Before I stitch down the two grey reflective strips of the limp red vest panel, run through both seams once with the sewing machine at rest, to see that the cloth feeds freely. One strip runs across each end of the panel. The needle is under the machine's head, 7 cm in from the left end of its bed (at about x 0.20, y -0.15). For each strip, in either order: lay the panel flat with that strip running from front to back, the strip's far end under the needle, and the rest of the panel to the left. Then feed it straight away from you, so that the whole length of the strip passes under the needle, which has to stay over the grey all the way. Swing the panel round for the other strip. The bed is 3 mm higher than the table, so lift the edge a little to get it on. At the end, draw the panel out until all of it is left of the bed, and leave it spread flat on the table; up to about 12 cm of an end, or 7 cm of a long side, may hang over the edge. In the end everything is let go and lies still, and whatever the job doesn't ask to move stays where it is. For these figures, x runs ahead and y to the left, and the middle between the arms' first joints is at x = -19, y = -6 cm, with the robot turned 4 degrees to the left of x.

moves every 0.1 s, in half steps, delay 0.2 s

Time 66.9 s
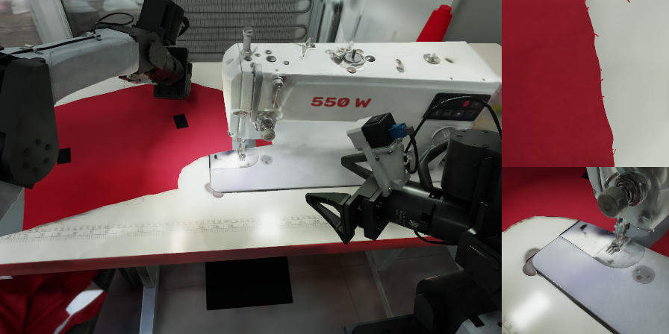C550 R533597333431537561566500575092 L471624418520574565503434575009

L502490504
L504490504
L504492502
L504492502
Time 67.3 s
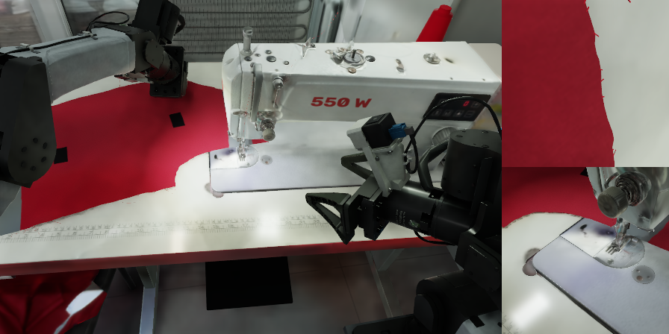C550 R533597333431537561566500575092 L469624419518573566503433574009

L504496500
L504496500
L504496500
L504496500
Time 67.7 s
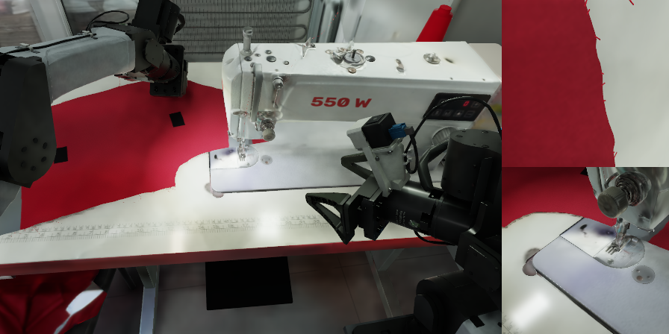C550 R533597333431537561566500575092 L469623419518573566502433574009

L504496500
L504498500
hold
L494498499498500500492
L488500497496500500492
L473504491490502501492
L458508487484502502492
L436508483482502500492
L424504487482502498492
L419504479480504498492
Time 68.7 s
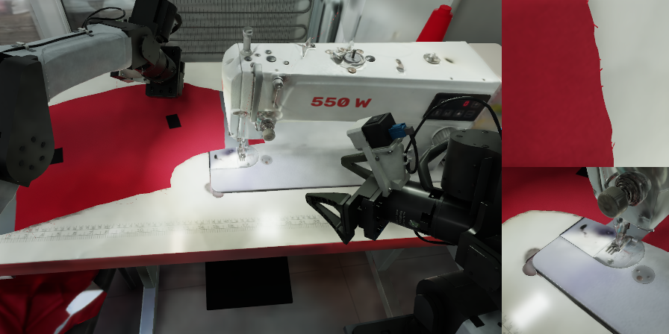C550 R533597333431537561566500575092 L466624418517577562504437577009

L421498477480504498492
L427488476484506498492
L431480478486508498492
L454472487494506497492
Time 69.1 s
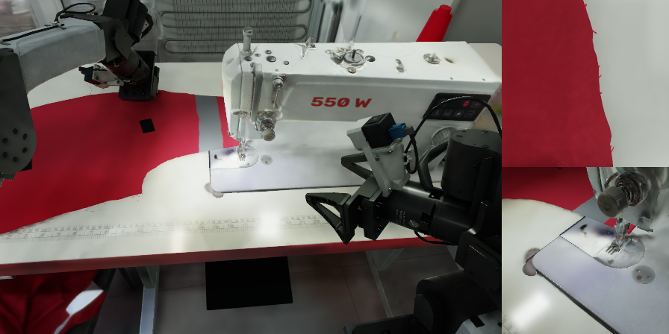C550 R533597333431537561566500575092 L452629414515584551504447585009

L456472487496506496492
L456474483494504499492
L453474479492504499492
L460474485
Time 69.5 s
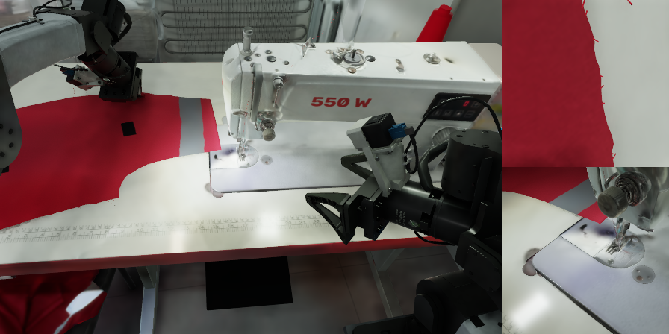C550 R533597333431537561566500575092 L444629413517587546505452588009

L464474488
L470474487498502498492
L470476483
L472476483496502498492
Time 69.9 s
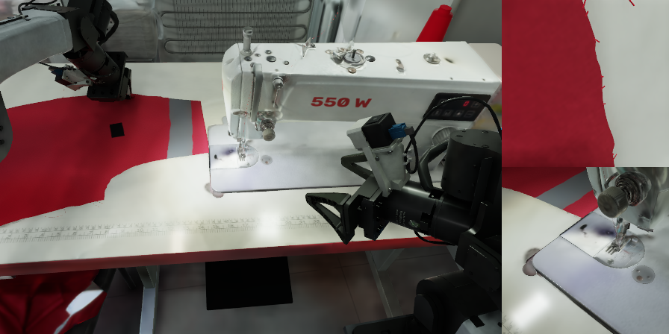C550 R533597333431537561566500575092 L439629412517588544506455589009

L472478481
L474478483496500498492
L474478481494500499492
L478478482
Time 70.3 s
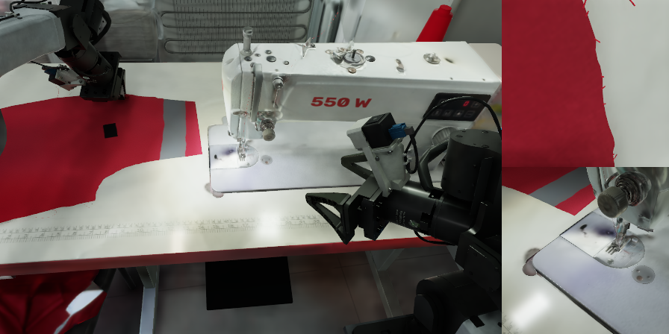C550 R533597333431537561566500575092 L436629411518589543507456589009

L482476488
L485476490
L487474491
L487476489
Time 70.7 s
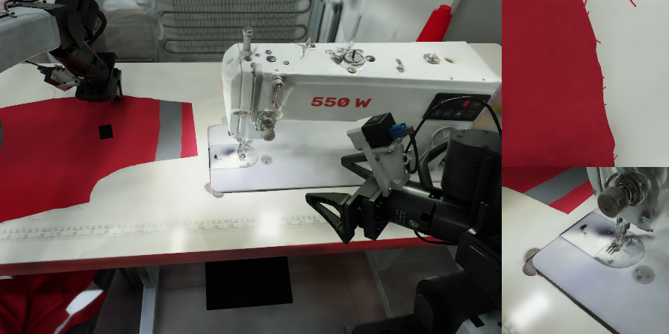C550 R533597333431537561566500575092 L434630410518589541507457590009

L487476491
L491478493
L497480494
L504486496
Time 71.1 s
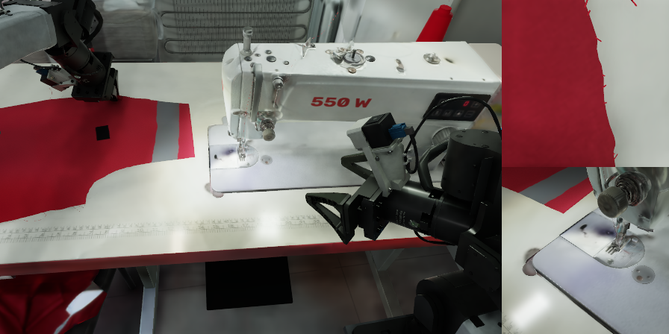C550 R533597333431537561566500575092 L432629410517590540507458591009

L505496495
L506504497
L504506498
L504504500
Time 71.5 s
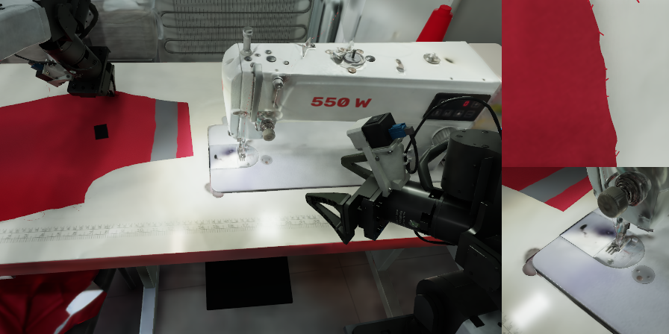C550 R533597333431537561566500575092 L432626409518589541506457590009

L504504500
L502504500
L502504500
L502504500
L502504500
L502504500
L502504500
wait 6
L500504500500500500540
L500504500500500500540
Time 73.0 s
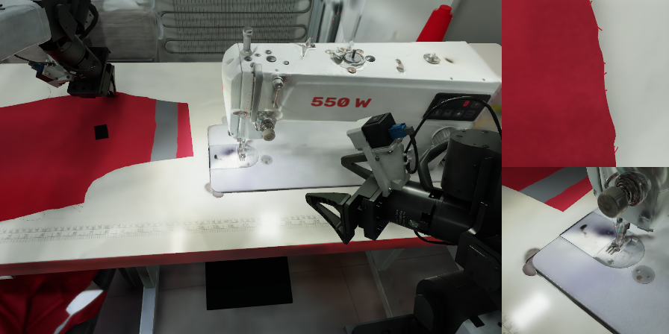C550 R533597333431537561566500575092 L432626409518590541506458590009

L500504500500500500527
hold
hold
hold
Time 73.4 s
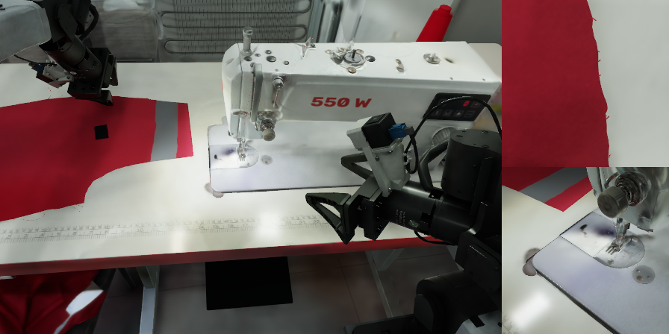C550 R533597333431537561566500575092 L432626409518590541506458590048

hold
hold
L499490492
L498482484
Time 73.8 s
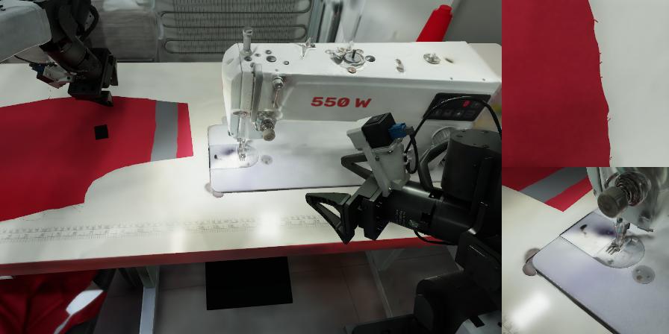C550 R533597333431537561566500575092 L432627409518590541506458590049

L496458468
L495438454
L489412439
L484392429508500499500
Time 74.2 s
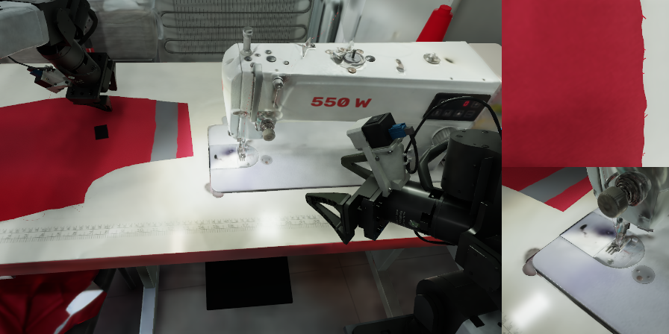C550 R533597333431537561566500575092 L432627404518591538506461592049

L477388420508500499500
L470394417508500501500
L467416423506500501500
L470432431
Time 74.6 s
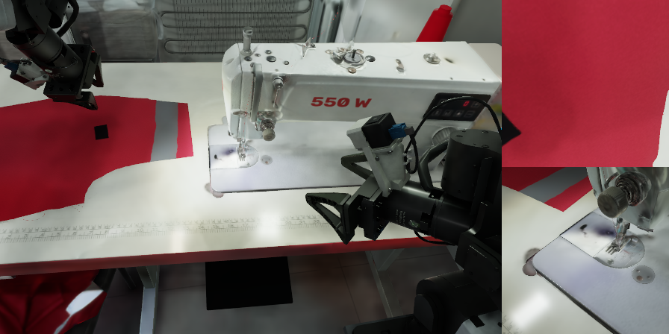C550 R533597333431537561566500575092 L430613391519590538507460591049

L476454448
L481466460
L487480477
L490488487
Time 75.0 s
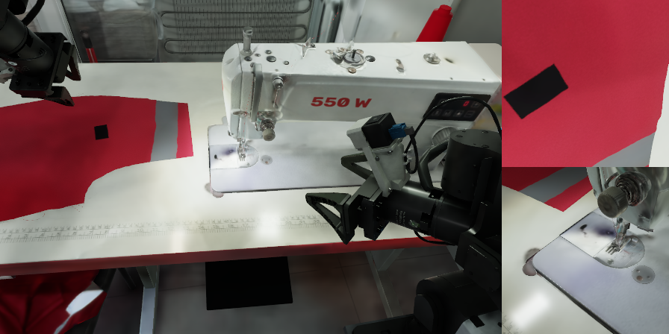C550 R533597333431537561566500575092 L427603381518590541507458590049

L491490493
L491490495
L491488495
L492490497
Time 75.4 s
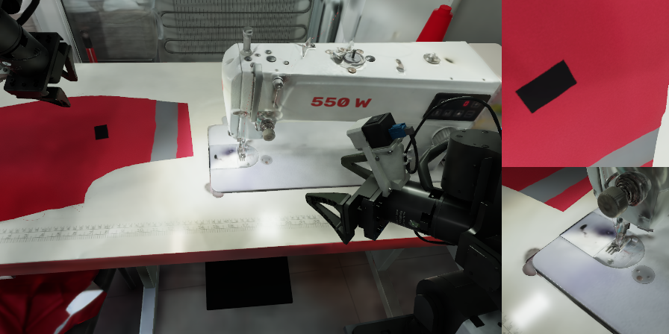C550 R533597333431537561566500575092 L426602379518590540507458590049

L496490498
L498494498
hold
hold
